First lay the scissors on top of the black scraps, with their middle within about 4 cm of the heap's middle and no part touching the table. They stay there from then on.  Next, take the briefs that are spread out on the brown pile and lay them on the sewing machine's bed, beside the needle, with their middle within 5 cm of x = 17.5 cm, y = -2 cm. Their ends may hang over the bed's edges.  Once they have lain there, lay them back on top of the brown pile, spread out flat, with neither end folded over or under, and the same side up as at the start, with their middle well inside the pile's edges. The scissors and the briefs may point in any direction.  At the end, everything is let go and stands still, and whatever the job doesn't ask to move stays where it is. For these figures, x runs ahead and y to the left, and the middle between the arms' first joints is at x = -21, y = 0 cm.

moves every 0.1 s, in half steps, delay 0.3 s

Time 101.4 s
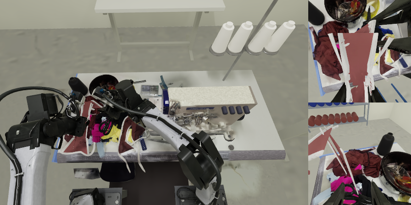C562 R443654327412543519521500598038 L432647307511587548598500479032

R502506500
R502504500
R502504500
R502504500
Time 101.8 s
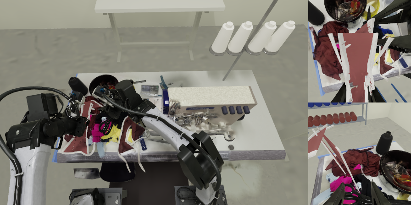C562 R443654327412544520523501597038 L432647307511587548598500479032

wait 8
R512504495505500514500
R521504491508500528500
R529510480504498534500 L492500503500516500490
R533490478502498538500 L484500507500532500490
R525470482503498542500 L479496511502546502490
